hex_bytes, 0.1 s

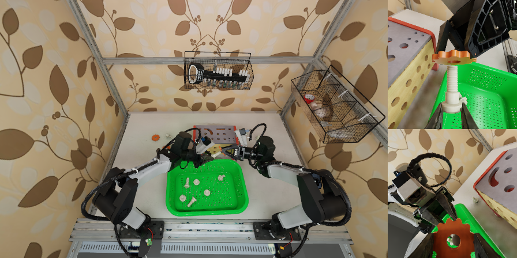R 138 673 417, -98 5 19, 16 76 63, 49. L 75 705 397, 88 45 15, 25 -18 -95, 23. Camera 875, -1 77 63, 100 1 0

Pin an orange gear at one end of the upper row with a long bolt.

7FE7FF806800800800EF5800800800800800800FE6
